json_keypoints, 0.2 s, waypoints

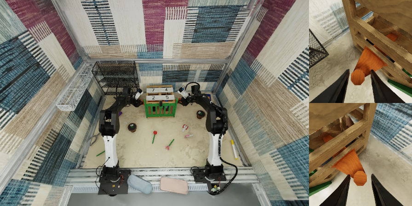R 558 -189 97, 49 52 -70, 72 -69 -1, 47. L 556 172 95, 49 -52 -70, -71 -70 2, 47. Camera -124 30 897, 64 1 -77, -1 -100 -2
{"right": {"points": [498.6, -251.2, 181.2, 533.5, -165.9, 97.4, 581.7, -212.4, 96.9]}, "left": {"points": [496.9, 234.5, 179.1, 531.9, 148.7, 95.9, 579.7, 195.5, 94.6]}}

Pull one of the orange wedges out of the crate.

{"right": {"points": [503.3, -248.7, 177.0, 538.6, -163.2, 93.7, 586.2, -209.5, 92.7]}, "left": {"points": [500.0, 234.8, 177.3, 536.2, 149.4, 94.3, 582.8, 196.5, 92.7]}}
